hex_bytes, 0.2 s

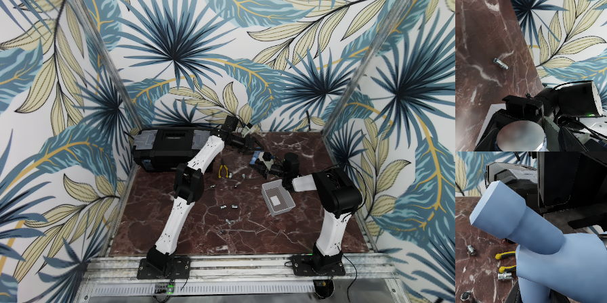R 127 767 514, -91 14 40, 38 -12 92, 21. L 154 705 548, 93 34 -14, 29 -90 -32, 52. Camera 896, 1 79 61, 100 -1 0

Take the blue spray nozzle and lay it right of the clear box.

7B37E16BB82571581AE2973D7A174E8927C484E6BB
